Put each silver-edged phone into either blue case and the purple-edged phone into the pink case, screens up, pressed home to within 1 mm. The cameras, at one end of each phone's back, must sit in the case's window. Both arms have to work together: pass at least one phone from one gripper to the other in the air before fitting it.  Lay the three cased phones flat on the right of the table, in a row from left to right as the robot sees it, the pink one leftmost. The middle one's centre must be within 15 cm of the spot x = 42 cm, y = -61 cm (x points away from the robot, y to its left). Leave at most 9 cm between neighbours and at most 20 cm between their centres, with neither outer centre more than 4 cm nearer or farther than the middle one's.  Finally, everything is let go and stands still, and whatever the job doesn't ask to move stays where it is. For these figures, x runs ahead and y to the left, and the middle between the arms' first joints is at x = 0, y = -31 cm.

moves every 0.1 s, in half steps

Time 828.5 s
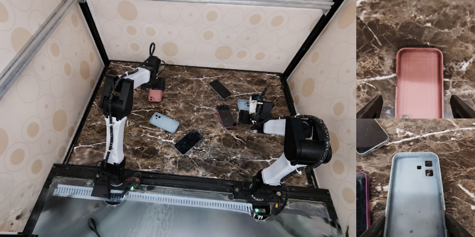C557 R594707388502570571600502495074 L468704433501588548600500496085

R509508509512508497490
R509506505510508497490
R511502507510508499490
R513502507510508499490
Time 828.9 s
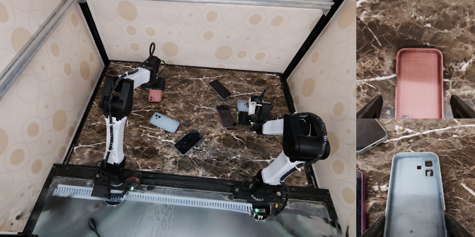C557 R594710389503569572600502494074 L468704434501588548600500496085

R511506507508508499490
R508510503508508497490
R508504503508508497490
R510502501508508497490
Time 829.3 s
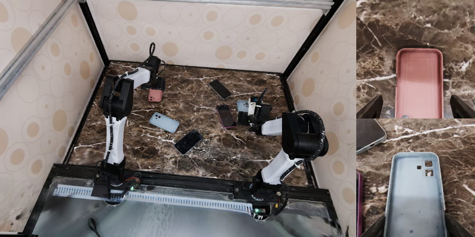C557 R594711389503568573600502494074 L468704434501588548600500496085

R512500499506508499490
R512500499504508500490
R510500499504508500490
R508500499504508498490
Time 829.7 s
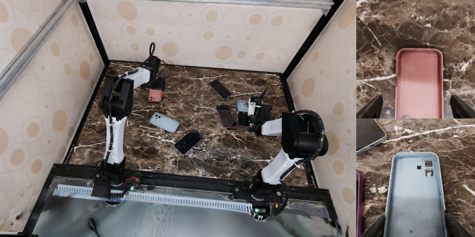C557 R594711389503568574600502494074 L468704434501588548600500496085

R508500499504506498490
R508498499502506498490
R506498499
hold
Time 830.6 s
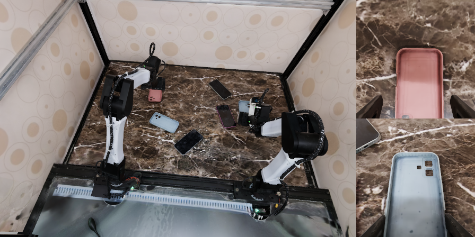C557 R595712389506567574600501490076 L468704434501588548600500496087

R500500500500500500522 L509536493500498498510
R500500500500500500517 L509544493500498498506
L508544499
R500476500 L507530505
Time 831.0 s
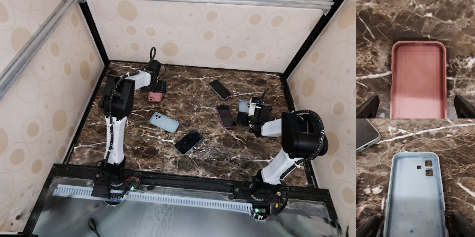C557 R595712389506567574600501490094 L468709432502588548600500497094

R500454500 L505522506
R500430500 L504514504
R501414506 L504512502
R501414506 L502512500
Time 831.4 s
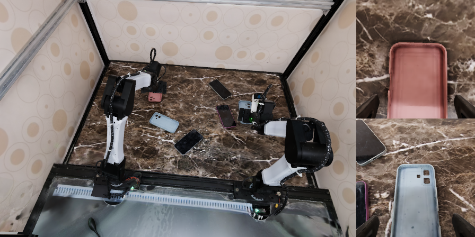C557 R595702390507565576600501490094 L469711433502587549600499497094

R500424500 L502510498
R490456505492496501500 L500504498
R483480514490490501500
R466500538490480501500
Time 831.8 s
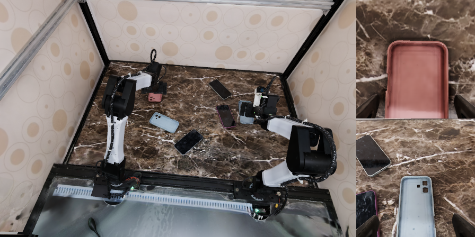C557 R595694392506565576600501491094 L469712433502588548600499497094

R452508557490472499500
R453510551490474499500
R449506554492470499500
R446502560494466499500
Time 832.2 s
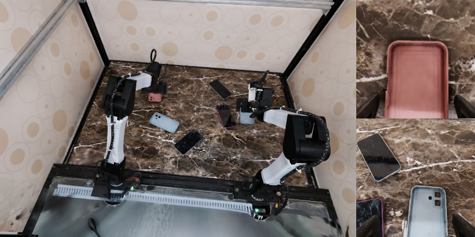C557 R590696401499568574600501501094 L469712433502588548600499497094

R444502564494464501500
R439506567494462501500
R436508565494460499500
R438506563494462499500
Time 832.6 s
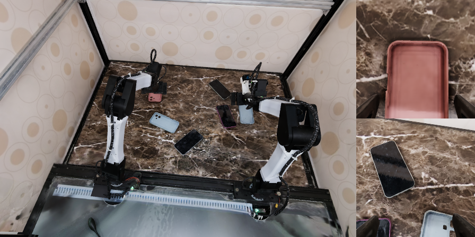C557 R583697413489568572599500515094 L469712433502588548600499497094

R434508561492460499500
R434510561492460499500
R438510557492460499500
R439514551490462499500
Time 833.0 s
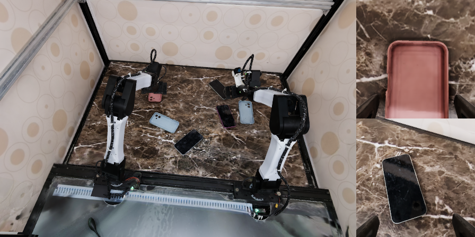C557 R577697424480569570596499529094 L469712433502588548600499497094

R442514542490464499500
R445514536490466501500
R450514525490470501500
R461514510490476501500
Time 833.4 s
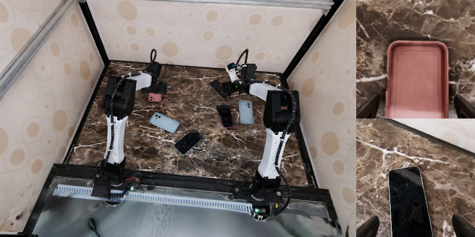C557 R571699433471570565591499541094 L469712433502588548600499497094

R466516506490480501500
R470518503492482501500
R470518505492482501500
R472520503494482501500
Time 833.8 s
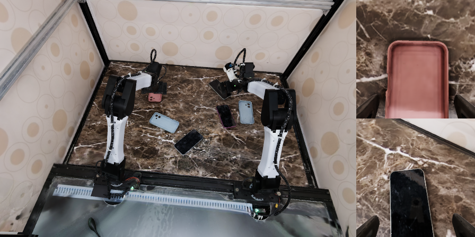C557 R569701435469571563589499545094 L469712433502588548600499497094

R472518503494484503500
R472516505494484503500
R470514505494484503500
R472510503494486503500
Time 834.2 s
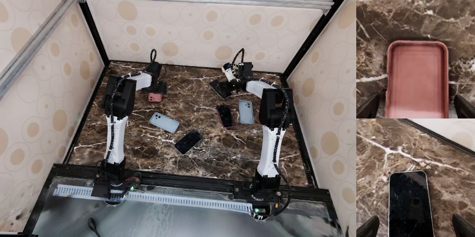C557 R568703437467572562588499548094 L469712433502588548600499497094

R476508497494488503500
R479504494494488503500
R481504494494490503500
R481504494496490502500
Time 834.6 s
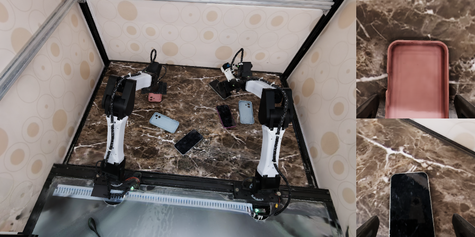C557 R567703437467572561587499549094 L469712432502588548600499497094

R481504494496490502500
R483506494496492502500
R487504495496494502500
R494502497
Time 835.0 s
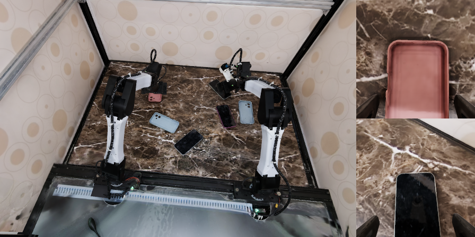C557 R565704437463572558585501552094 L469712432502588548600499497094

hold
hold
hold
hold
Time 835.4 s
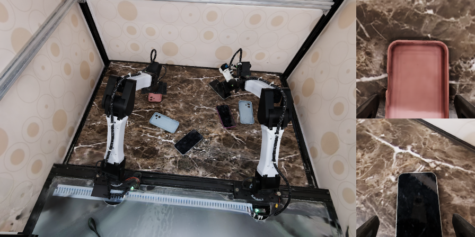C557 R565704436463573558585502553094 L469712432502588548600499497094

R503518506502498500500 L502498502500502502462
R505538512502496500500 L504498502500502502462
R503548512 L502498502500502502479
R505546514 L502496504500502500484
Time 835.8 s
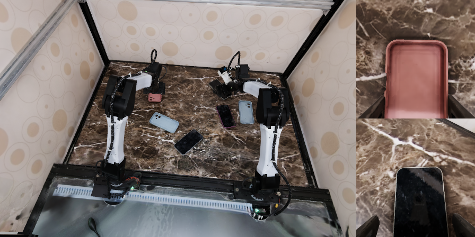C557 R564710436462574555584503554094 L469712432501588548600500497073

R505520512506500499500 L502472504500502500484
R507498513508500499500 L502448504500502500484
R507496509506500499500 L502424504
R509496507 L503406508
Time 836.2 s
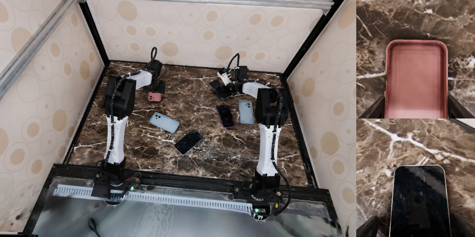C557 R564712437462574555583502555094 L469709432500589545600501497073

R509496507 L503392506506502497490
R507496507 L503384506508502497490
R505498508 L503400490508498497490
R503498506 L503422472506496497490
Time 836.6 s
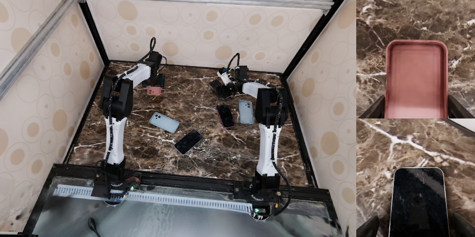C557 R564711437461573556583501555094 L469697432501588547600501497073

L504442443504492500490
L504454423502488500490
L501466430502488498490
L501470432504484498490
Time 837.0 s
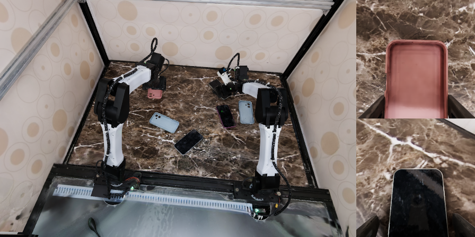C557 R564711438461573557583501555094 L471692422499589546600502498073

L499476430506482497490
L496482426506480497490
L502482423508480495490
L502482425510478495490
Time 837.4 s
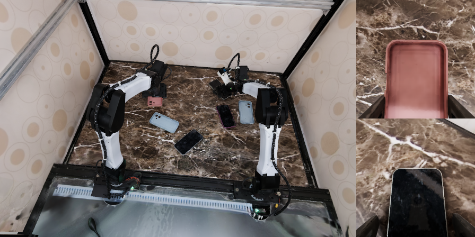C557 R564711438461573557583501555094 L472691407495590544600503505073

L501486430510478495490
L501490430510478495490
L500492428510478497490
L499494430510478497490
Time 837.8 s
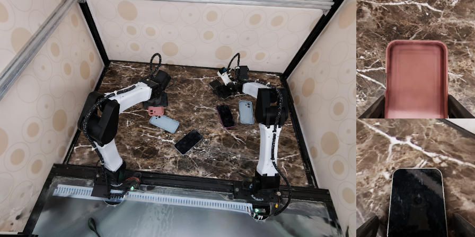C557 R564711438461573557583501555094 L473692393493589545599502512073

L500494428508476497490
L496496424508476497490
L494500422506476497490
L489504417504476500490
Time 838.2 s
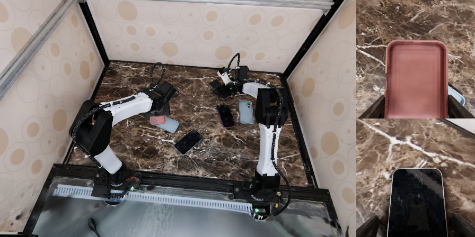C557 R564711438461573557583501555094 L475691381491588547598501518073

L489506415502474500490
L487506417502474500490
L485508413502474502490
L483508413502474502490
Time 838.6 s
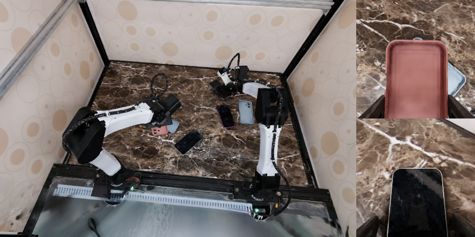C557 R564711438461573557583501555094 L477692369489588547597499524073

L481510416500474504490
L479512414500472504490
L477516414500472504490
L475516418502472504490
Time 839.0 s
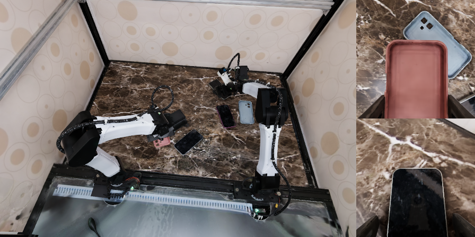C557 R564711438461573557583501555094 L479694353486588546595499531073

L472532427503474506490
L473542438503474506490
L471540455503478506490
L473544475503482508490
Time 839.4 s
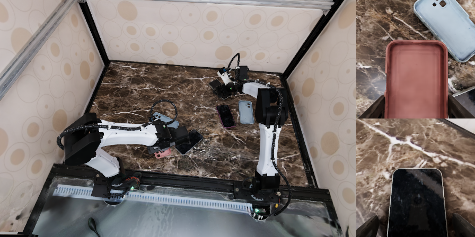C557 R564711438461573557583501555094 L479699344484588545593497538073

L475544489503486506490
L479544496503490508490
L484538500503492506490
L488532501503494506490
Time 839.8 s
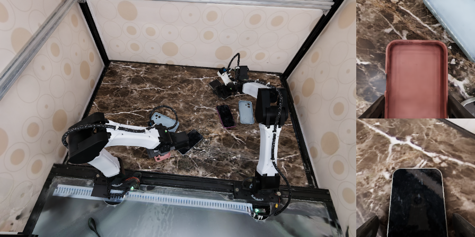C557 R564711438461573557583501555094 L478704342482588544591498541073

L486528501503496506490
L484522500503498506490
L484522500503498508490
L484522500501498508490
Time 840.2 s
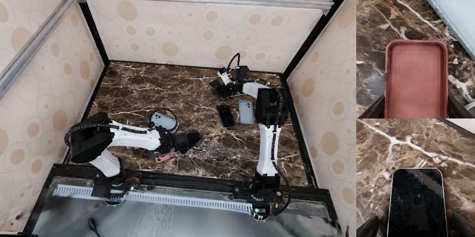C557 R564711438461573557583501555094 L478708342483588545591497542073

L482524500501498508490
L480524500501498508490
L480518500501498508490
L482512500501498510490
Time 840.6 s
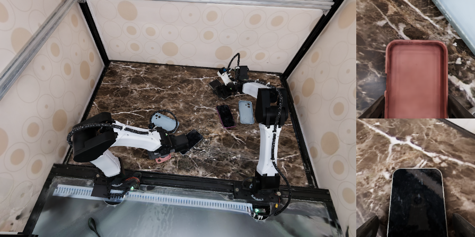C557 R564711438461573557583501555094 L478710342483588545591496542073

L482508500501498510490
L480508500501498510490
L480506500501498510490
L480506500501498510490
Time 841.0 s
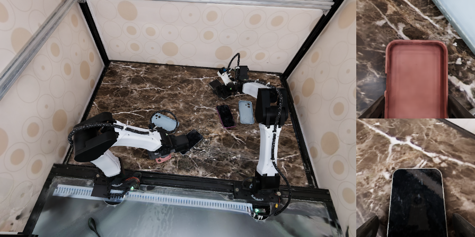C557 R564711438461573557583501555094 L478710343483587545591496542073

L480506500501498510490
L482504500501498508490
L486502499
L490500499
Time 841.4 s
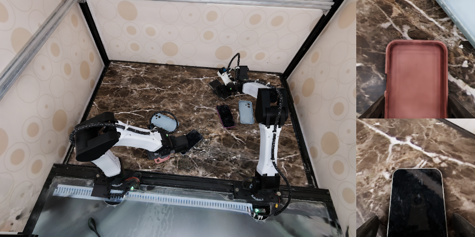C557 R564711438461573557583501555094 L476711343480587546591499542073

L494500499
hold
hold
hold
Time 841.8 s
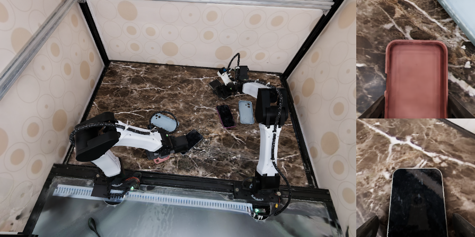C557 R564711438461573557583501555094 L476711342479586546591500542073

hold
hold
R504500500500502502462 L502500500500500500522
R506500499500502502462 L502500500500500500522
R506500497500502502480 L502500500500500500517
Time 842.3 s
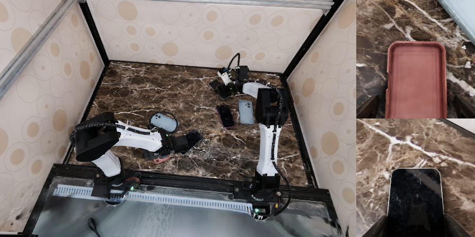C557 R564711438461573557583501555071 L476711342479586546591500543094

R506500499500502500486
R506470497500502500486 L502472500
R506438499500502500486 L502444500
R504408500 L504416502
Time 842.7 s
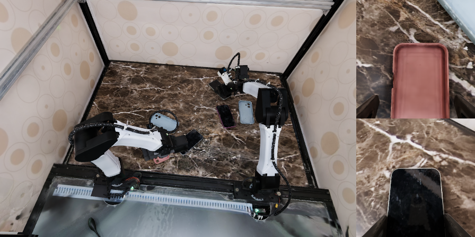C557 R564711437461574555583503555071 L475708342477586545590502543094

R504380502 L510400503
R505356506510502501490 L508428501498506496500
R505338508514502501490 L506462501494510501500
R505358508516502500490 L502486500494510501500
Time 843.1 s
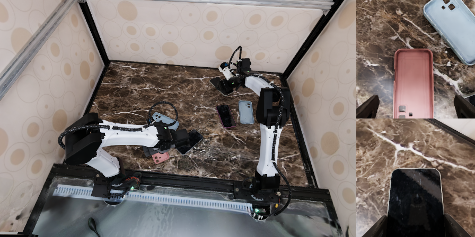C557 R564701437462576552583504555071 L477698343480586546591500541094

R505384508516502500490 L508490499496508498500
R511410489512506501490 L524492503491518495500
R519422474510512501490 L539492506485528492500
R533418452512522501490 L553492508481536488500
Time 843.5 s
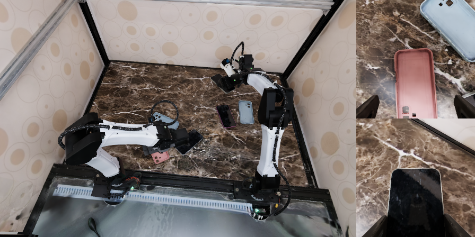C557 R565696434462577552584505554071 L477699343480588544594504534094

R546412439514530501490 L568492511478542484500
R544412457518528500490 L567492509480538484500
R547416465522532500490 L567494507480538486500
R548428463524534497490 L565496507481538488500
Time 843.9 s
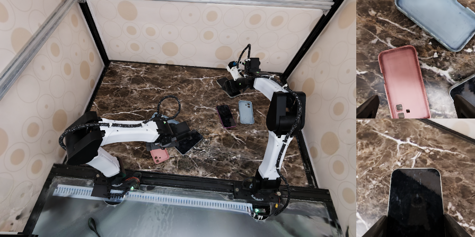C557 R570691424468577555589505545071 L482699344488591539598504520094

R551444446520536498490 L565496507481538488500
R554446444520538498490 L567494509480540486500
R559444450522540498490 L569492509480540486500
R559446454524540497490 L569492509480540486500
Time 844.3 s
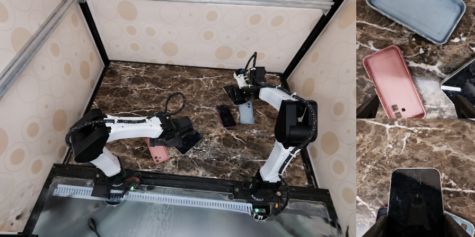C557 R577692410479579558596505529071 L487700345493595531600507502094

R559450452522540498490 L569492509481540488500
R559456448522540498490 L569490509481540488500
R557458448522538498490 L567490509481540488500
R559462446522540498490 L565490507481540490500
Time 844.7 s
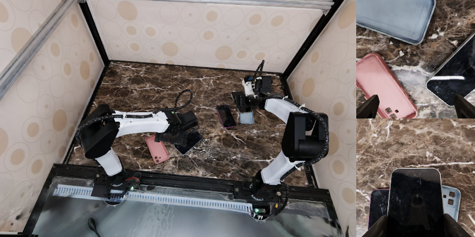C557 R584692398489579561599504513071 L494700347497597523599506485094

R559464448522540496490 L563490505479542492500
R557468450520538496490 L561490506479540492500
R550494461520534496490 L559490506479540494500
R543518473520530496490 L559490506479542494500
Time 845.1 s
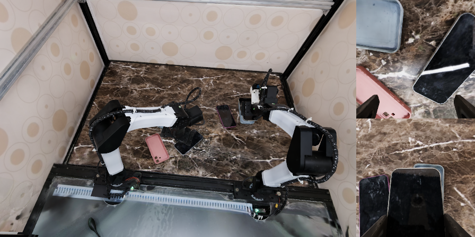C557 R590692388498578562600503500071 L500701348499599515595505470094

R535528484520524496490 L553490505481538494500
R528532501520518496490 L555492504479540496500
R522524518524514496490 L553492503480540498500
R519520526524510496490 L551490503482536498500
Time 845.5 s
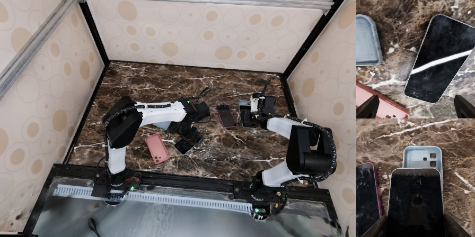C557 R592702383502578562600503494071 L507701350498600507588505453094

R517506524520508496490 L549492503482538498500
R514488523520508496490 L544492501480536500500
R514474523522508496490 L547492503482536500500
R512474519518508496490 L532494501486526497500
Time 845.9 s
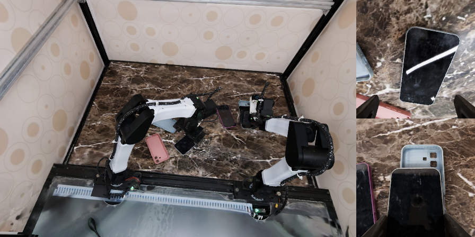C557 R593706384502577564600503493071 L513702352494600500578505438094

R513480513516508496490 L524496496487520495500
R513482511514508497490 L522498496487516495500
R511482511512506497490 L528502499489516495500
R509480511512504497490 L532504501491514493500
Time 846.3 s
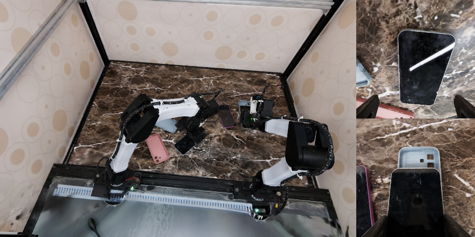C557 R594705385504575566600502491071 L514703352491600497573504432094

R505482510510502497490 L530506501491514495500
R503486506506502499490 L530504499491514493500
R500490504 L528500499491512493500
R500494502 L524496496493508491500
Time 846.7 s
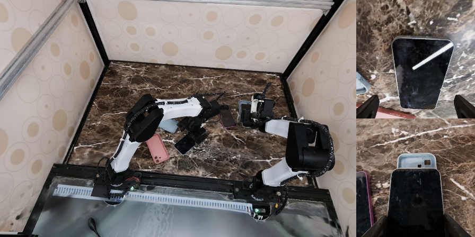C557 R594704386506573568599502490071 L515705352489599495569505428094

L522492496493506491500
L522490496495504490500
L522490496495502490500
L522492496495502488500
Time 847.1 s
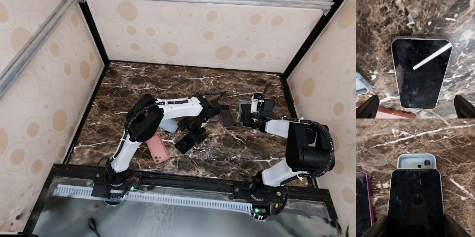C557 R594704386506573568599502490071 L516704352489599495569504427094

L520494498495502490500
L514496499497502494500
L510498501
L504500502
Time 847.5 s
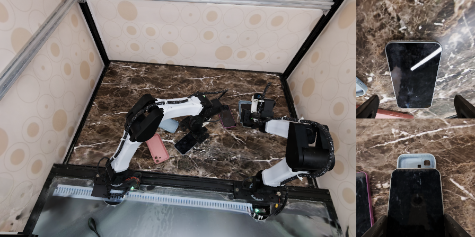C557 R595704386506573568599502490071 L518704352492599493568500427094

hold
hold
R502498522 L494524503
R504498542 L490544503502498500500
R504500542 L488546501
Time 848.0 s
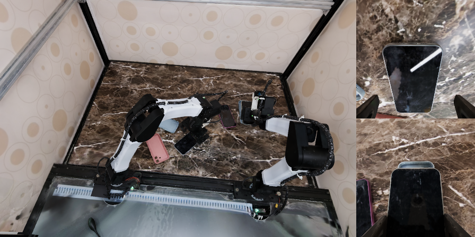C557 R595701390506571570599502489071 L518707352493600493568500427094

R504514538 L488542501
R505524528494498501490 L497532506
R505524532 L494530505
R503522526 L492526503
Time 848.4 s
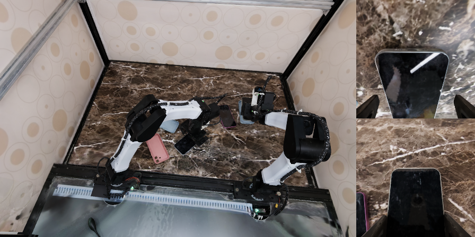C557 R596701395507571570599502489071 L518711352494600494568500427094

R497524514 L490520501
R494528505496496500490 L490514503
R494532503496496500490 L490510501
R496536502 L488510499
